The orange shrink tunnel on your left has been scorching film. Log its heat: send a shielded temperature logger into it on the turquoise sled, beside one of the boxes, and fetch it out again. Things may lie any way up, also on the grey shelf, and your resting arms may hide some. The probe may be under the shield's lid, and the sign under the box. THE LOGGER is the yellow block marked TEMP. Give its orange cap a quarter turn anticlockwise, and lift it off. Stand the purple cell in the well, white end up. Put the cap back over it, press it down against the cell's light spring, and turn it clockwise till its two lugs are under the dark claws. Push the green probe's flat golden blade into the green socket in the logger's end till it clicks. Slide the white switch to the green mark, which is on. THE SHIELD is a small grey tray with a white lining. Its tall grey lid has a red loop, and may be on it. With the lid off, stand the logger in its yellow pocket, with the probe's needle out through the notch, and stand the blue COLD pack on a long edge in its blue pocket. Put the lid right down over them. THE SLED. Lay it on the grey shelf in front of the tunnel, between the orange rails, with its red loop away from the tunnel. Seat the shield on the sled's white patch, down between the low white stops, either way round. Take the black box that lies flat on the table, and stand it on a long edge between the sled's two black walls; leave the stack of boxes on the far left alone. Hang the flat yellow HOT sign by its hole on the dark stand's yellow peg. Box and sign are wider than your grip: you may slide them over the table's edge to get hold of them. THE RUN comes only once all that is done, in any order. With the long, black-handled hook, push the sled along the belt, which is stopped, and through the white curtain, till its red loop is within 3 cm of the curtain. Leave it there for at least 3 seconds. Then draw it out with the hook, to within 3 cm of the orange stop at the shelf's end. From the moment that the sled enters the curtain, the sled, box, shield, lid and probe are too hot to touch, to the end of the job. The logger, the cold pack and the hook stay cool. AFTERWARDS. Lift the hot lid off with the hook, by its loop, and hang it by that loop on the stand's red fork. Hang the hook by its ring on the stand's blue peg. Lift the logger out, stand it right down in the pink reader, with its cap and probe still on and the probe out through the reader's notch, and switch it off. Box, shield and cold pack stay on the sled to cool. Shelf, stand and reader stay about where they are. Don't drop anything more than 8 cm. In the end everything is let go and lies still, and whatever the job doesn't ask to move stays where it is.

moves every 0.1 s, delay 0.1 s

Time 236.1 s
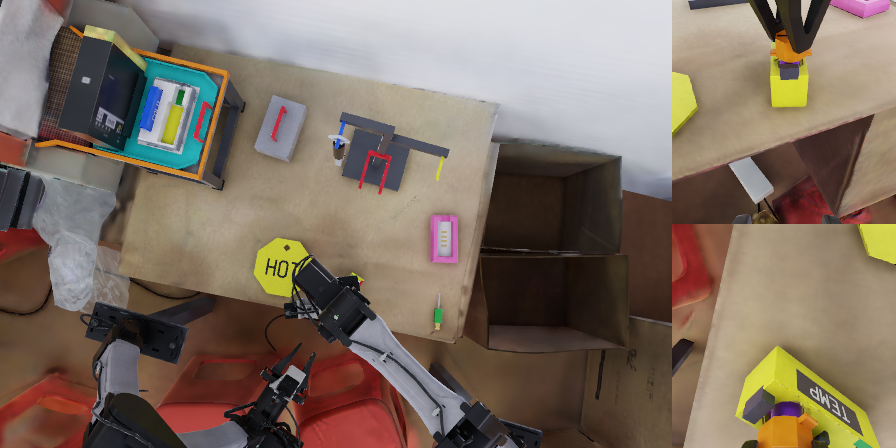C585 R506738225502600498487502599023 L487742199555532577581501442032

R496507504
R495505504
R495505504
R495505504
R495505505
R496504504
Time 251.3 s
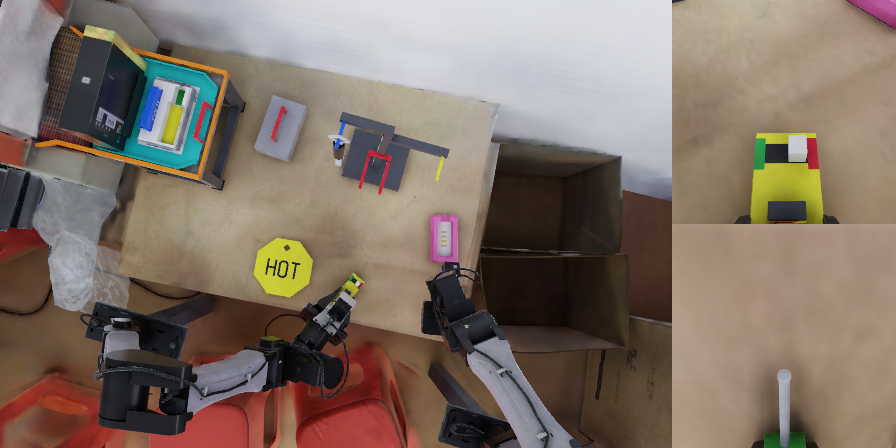C585 R559750216500600500600500491016 L508744228555551566577501436030

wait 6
R502490494498500499490 L497493500500500502490
R504480490496500498490 L495485500500500504490
R496470499499503502490 L498469502499497497490
R487461513506506507490 L502453504498494489490
R464452538516511519490 L492436495493491473490
R446449552521515529490 L483420485489488459490
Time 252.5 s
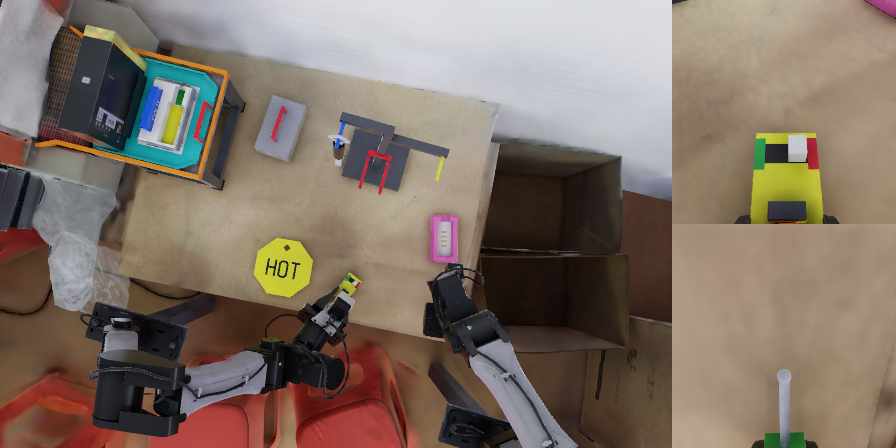C585 R558745216499600499599501487015 L506741228552553567578501438030

R435445561524517538490 L475417482485487450490
R429441567527517544490 L475422481483487446490
R430433566528515548490 L481432490480487444490
R432425565529513551490 L483438497478487444490
R437422558528508553490 L486442502477488444490
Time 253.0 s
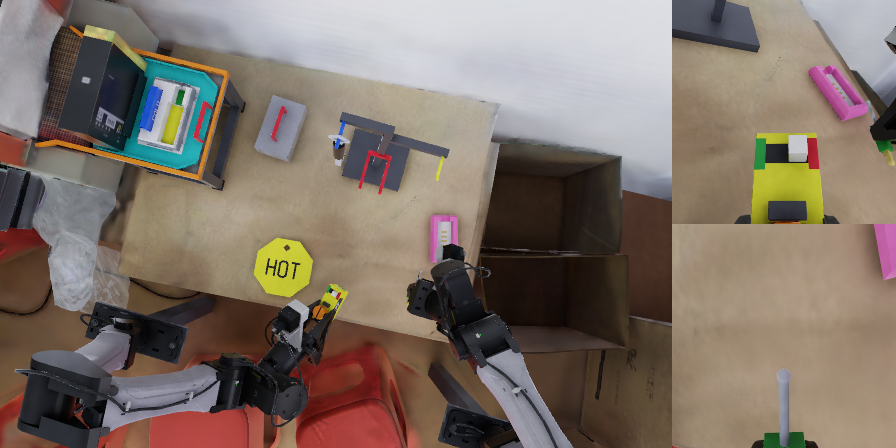C585 R540732233464590524586542470015 L497719224563536569576455453030

R442422549526504553490 L488442503477490444490
R447424539523499551490 L488444505477492446490
R451422535523496549490 L488446505477493447490
R453422529523492546490 L487447505478494449490
R454428523521488543490 L486448504478495451490
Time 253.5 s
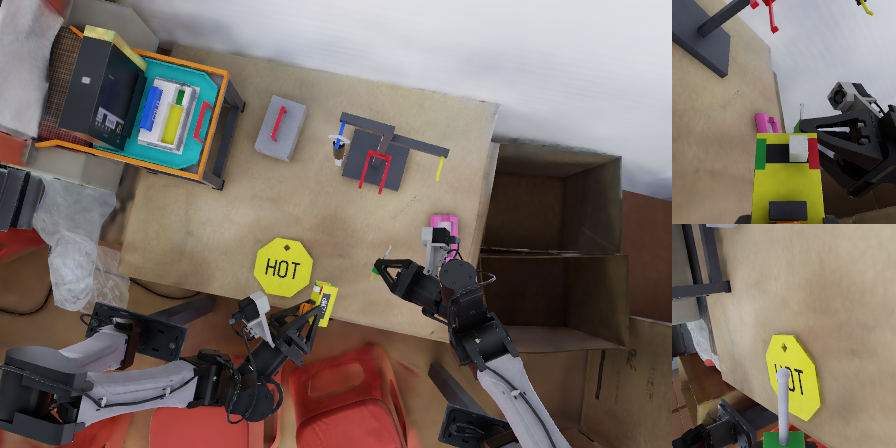C585 R522715245427553543548585476015 L493707226568518571546414478030

R454435516519485539490 L486453502481497457490
R453438510519483536490 L486457500483499462490
R452442507518483531490 L489465499488500471490
R448444506519482527490 L491473498492501479490
R461446505519487521490 L494479498495502485490
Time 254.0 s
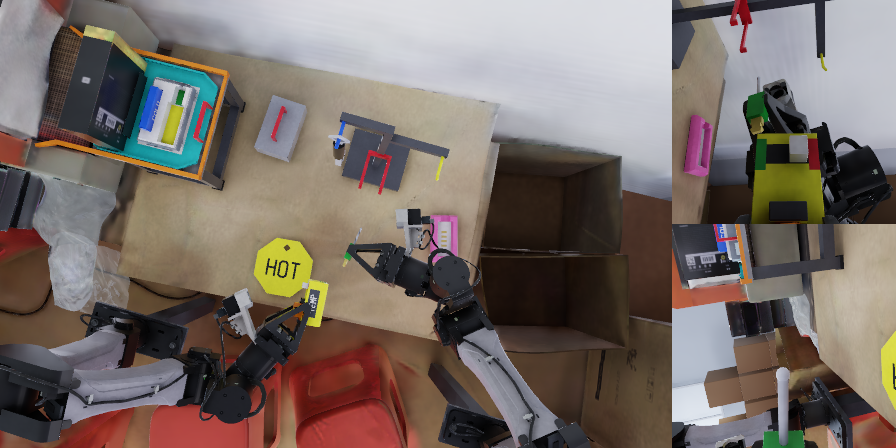C585 R507707252409519537514598485015 L490698227568506573513401496030

R477451502518491515490 L494481498497502488490
R490459499516494510490 L494482497498502489490
R494464500514496508490 L495482497498503490490
R494468500513496507490 L496483498498502491490
R495470501513497506490 L499487497499502493490
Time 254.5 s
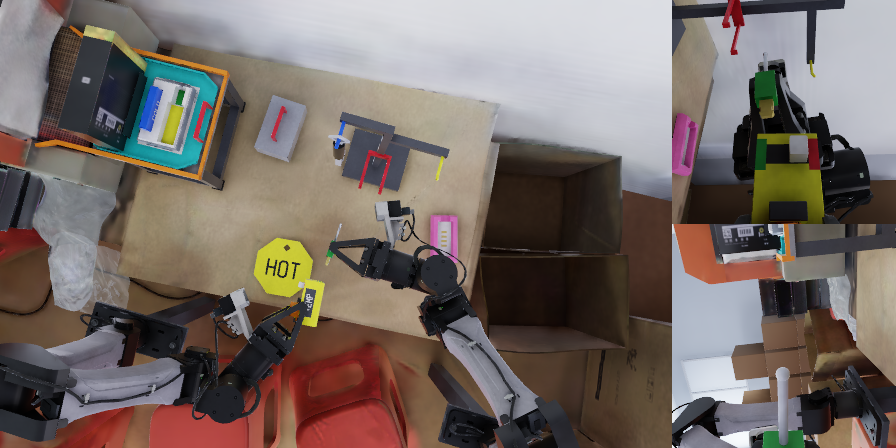C585 R500701253405507531504599491015 L489695228568503574506400499030

R495474500512497505490 L501494497499502496490
R497483500509498504490 L502500497
R498491499506499502490 L502502497
R499497499503500501490 L502503498
L501503498
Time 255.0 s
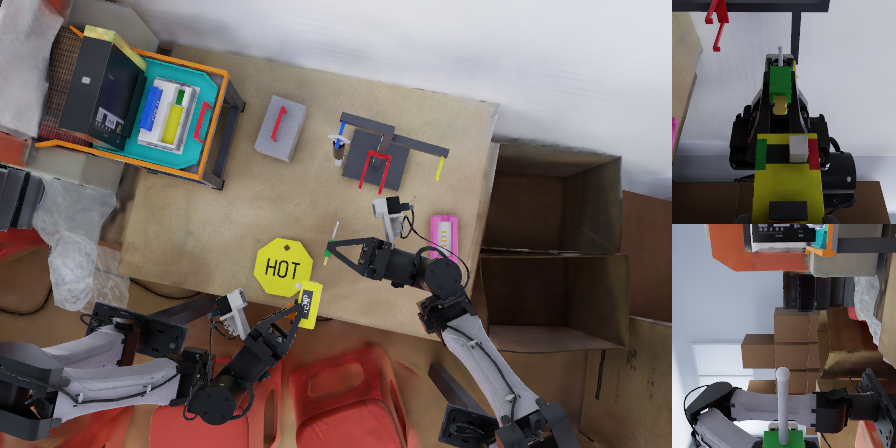C585 R499694253404499529499600501015 L488692228568500573500400500030

L501502499
R500502500 L501502500
R500503501
R500503501
R500503501
R500502501
R500502501
R501502501
R501502501
R500502501
R498503495499497498490
R497504491498495498490
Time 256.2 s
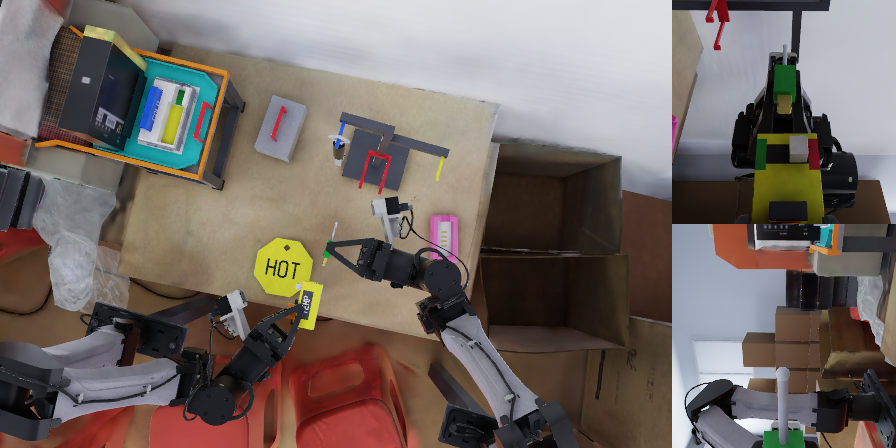C585 R499693253404498529498600502015 L488692227568500573500400500030

R496504490497494498490
R495503488497493498490
R495502488497493498490
R495500488498493498490
R495496488499493499490
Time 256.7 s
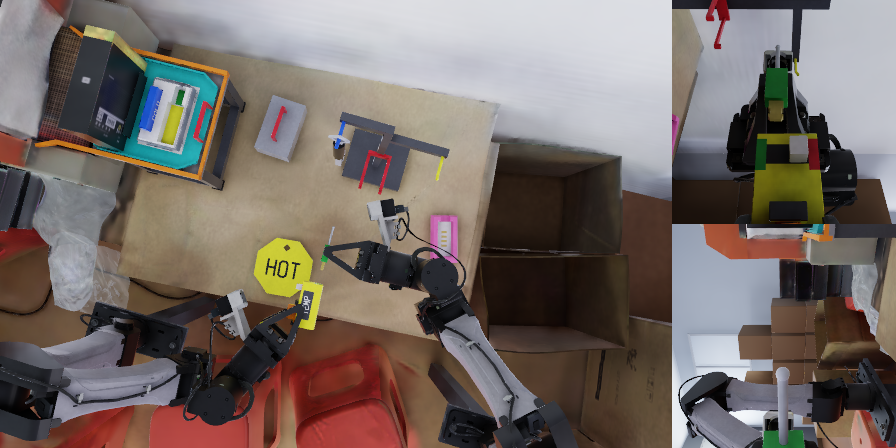C585 R498695251403500525500600500015 L488692227568500573500400500030

R495493489499494499490
R496491491500495500490
R497491493500496500490
R499490494501497500490
R499490495501497500490
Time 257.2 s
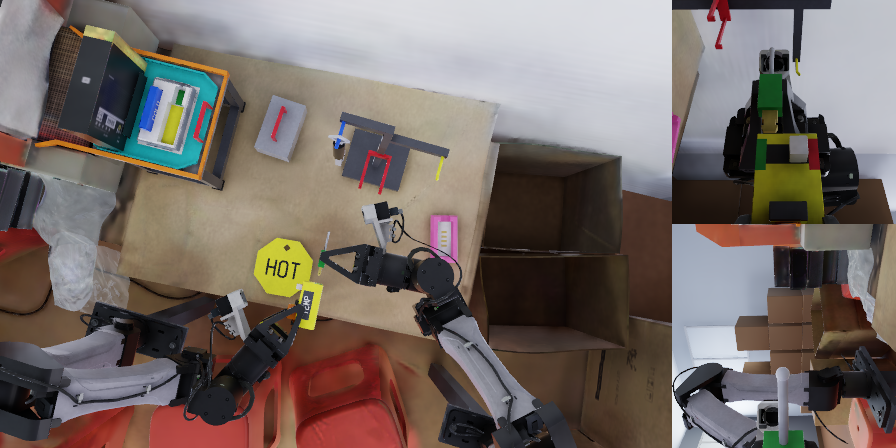C585 R496696249402502521502600499015 L488693227568500573501400500030

R499489495501497501490
R499489496501497501490
R500489496
R500491497
R501493497
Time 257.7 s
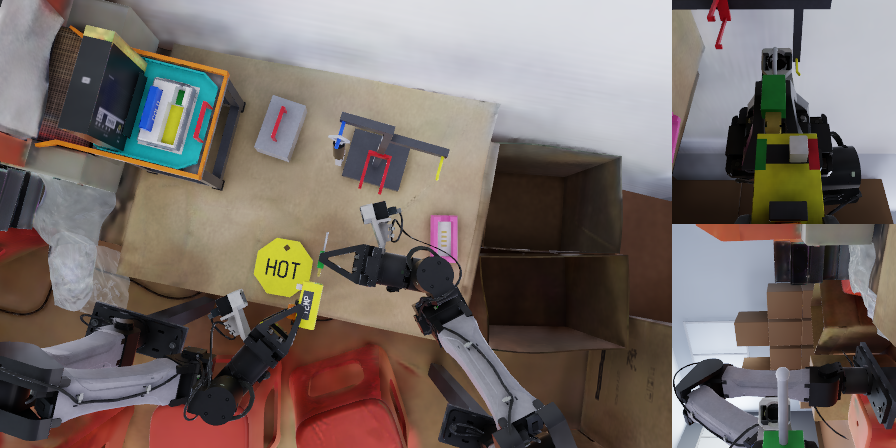C585 R496696248402502519502600499015 L488693227568500573501400500030

R501493498
R501493499
R501495500
hold
hold
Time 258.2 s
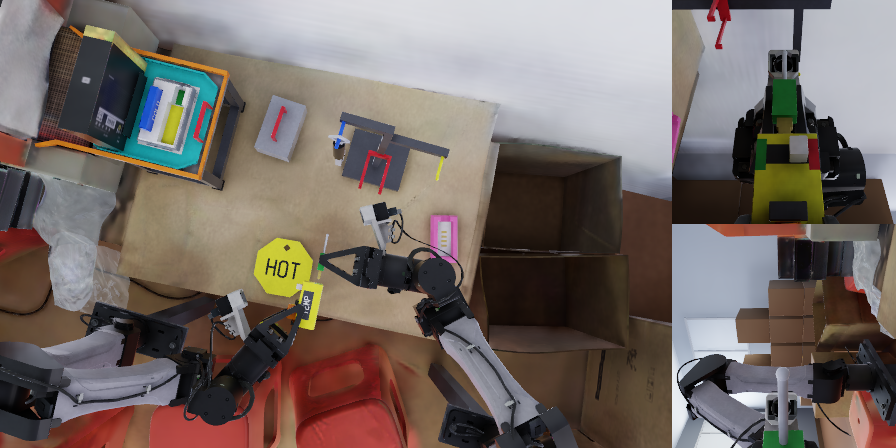C585 R496694247402501518501600500015 L488693227568500573501400500030

hold
R500500499
R500501498
R500501497
R500502496
R500503495499500499490
R499504493
R499506492498499499490
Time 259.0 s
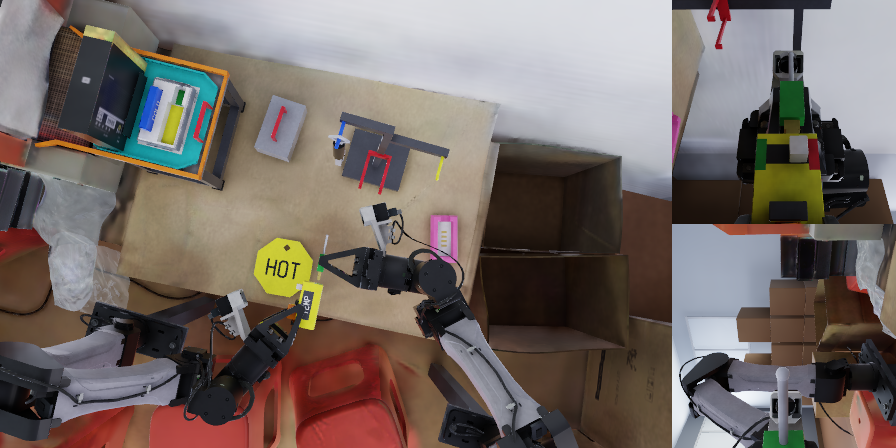C585 R496692247402501518501600501015 L488693227568500573501400500030

R499508492
R500510494497500499490
R501511495497500499490
R501511495497500499490
R501511495497500499490
R501511495497500499490
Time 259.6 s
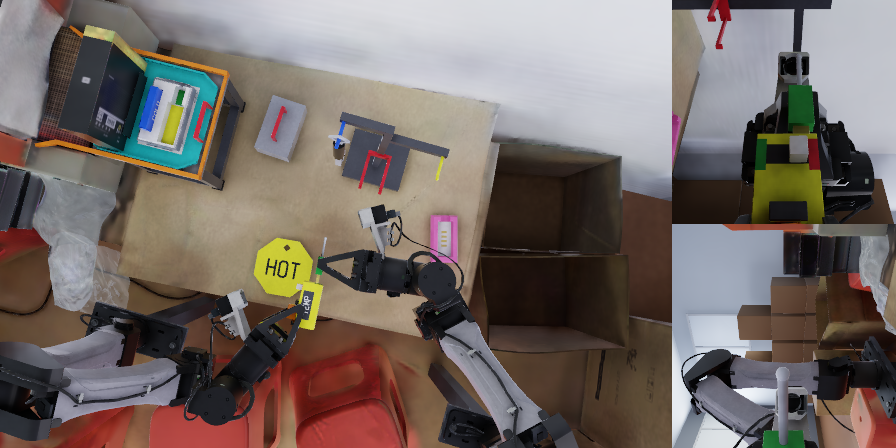C585 R495692246401501517501600501015 L488693227568500573501400500030

R501508497
R500504498
hold
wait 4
R501501502
R503502504500501500490
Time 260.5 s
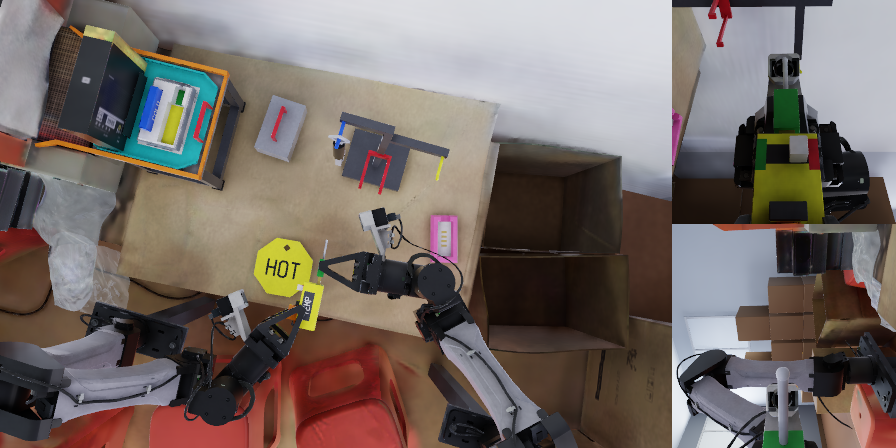C585 R496694245402502517502600498015 L488693227569501572501400500030

R503503504
R502502503
R501502501
R501502500
R500502498500500499490
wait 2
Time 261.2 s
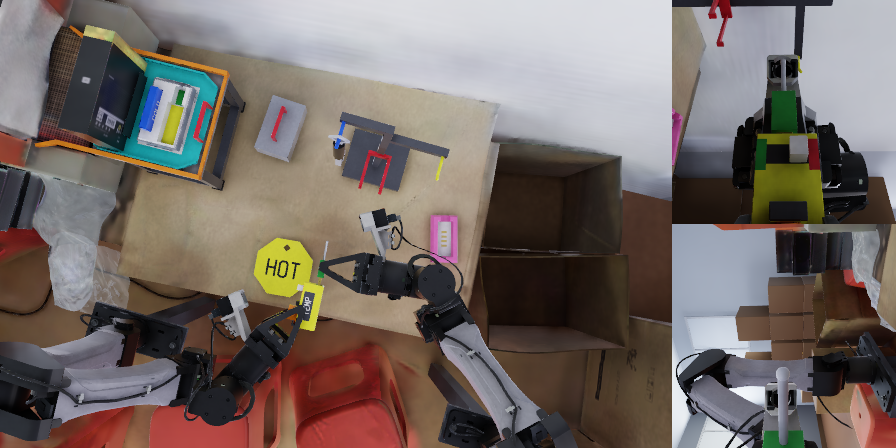C585 R496694244402502517501600498015 L488693227569501572501400500030

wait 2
R499501498
R498501496
R498501494499499499490
R497501493
R498502494
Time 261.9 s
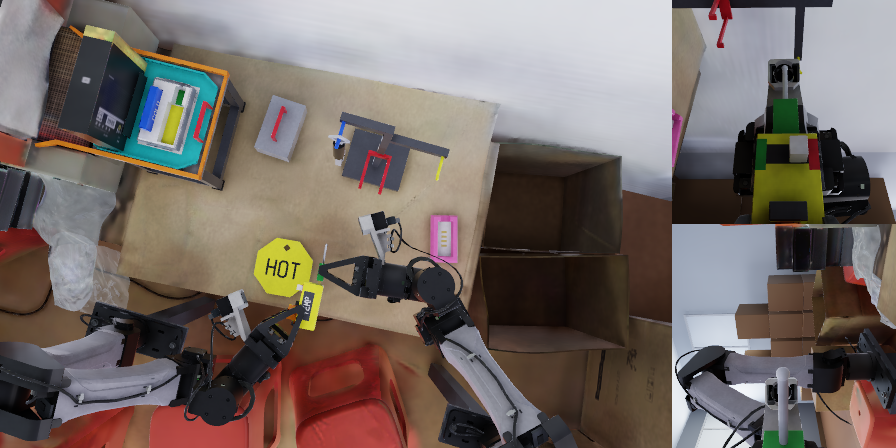C585 R496694243401502517502600498015 L488693227569501573501400500030

R498502494499499499490
R498502495
R498502497
R500503501
R501503505500500500490
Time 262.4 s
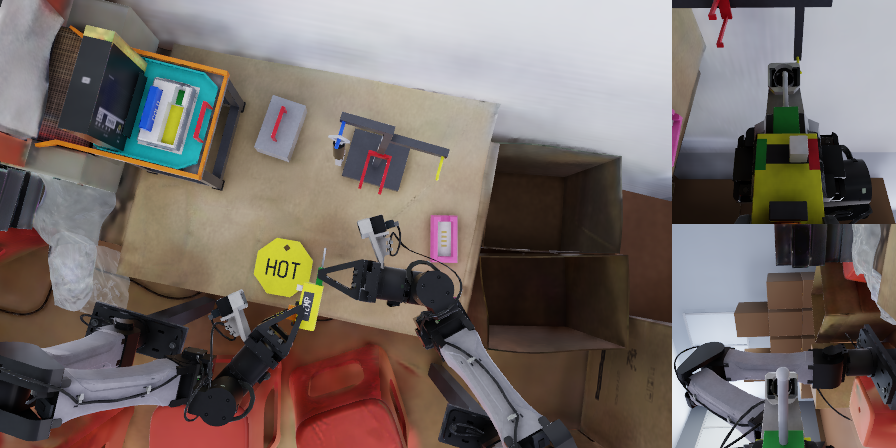C585 R495694241401502516502600498015 L488693227569501573501400500030

R501503504
R501503504
R501503504
R501503504
R501503504
R501502504
R501502504
R500502504
R500502503
R499502503
R499502503
R499502502
R500502502
R500502502
R500502502
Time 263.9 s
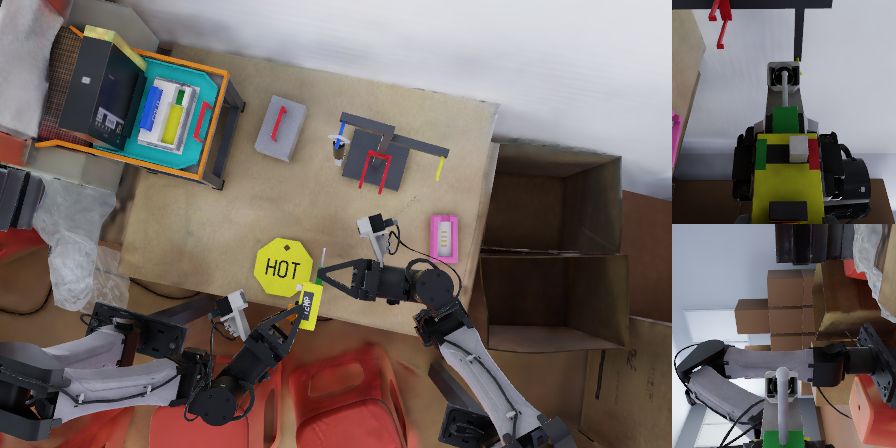C585 R495694241401502515502600498015 L488693227568501573501400500030

R500502501
R500502501
R500502501
R501502502
R501501501
R500501501
R500501501
hold
R500501501499501499530
R500502500499501499530
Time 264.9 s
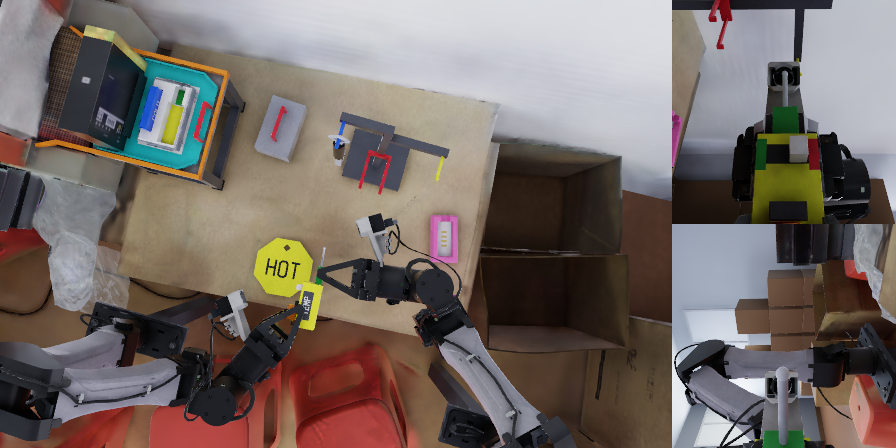C585 R495694241401502515502600499018 L488693227568501573501400500030

R500501500499501499524
hold
hold
hold
R509498499500502500500
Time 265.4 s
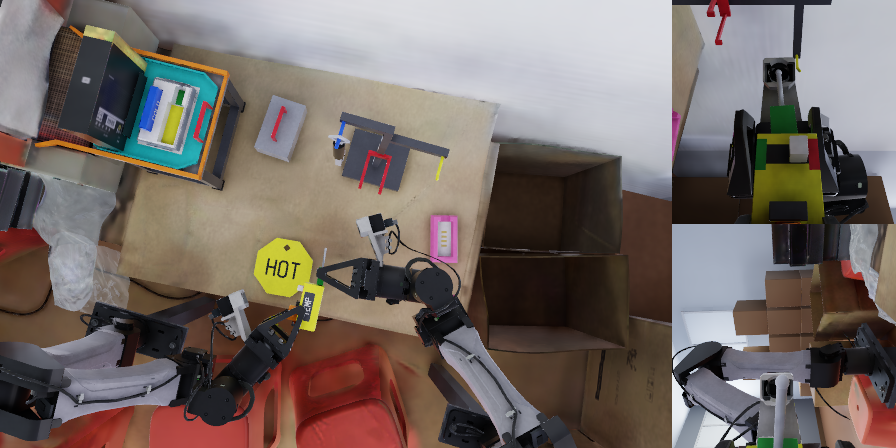C585 R495695242401503515503600498044 L489693227569500572501400500030

R516497498500503500500
R519497495500504500500
R518493495501503501500
R517487495502503501500
R515487495502503502500
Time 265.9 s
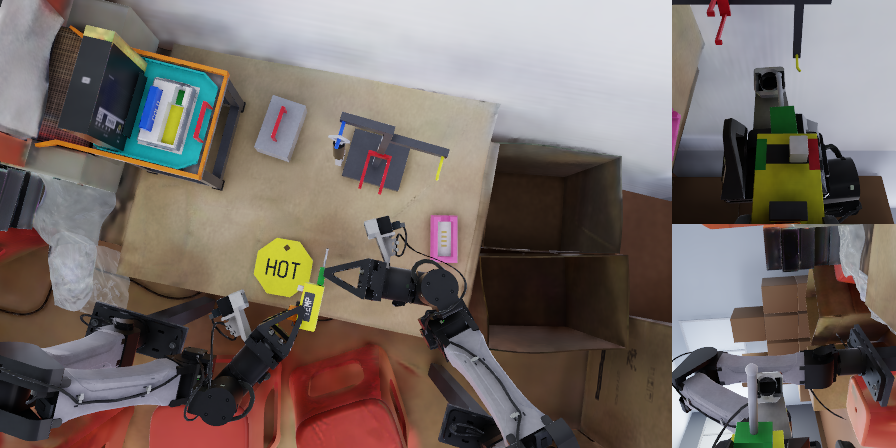C585 R498697241402505518504600495044 L489693227569500572501400500030

R515490494502503501500
R515490495502502501500
R514489495502502501500
R515489495502502501500
R513490494
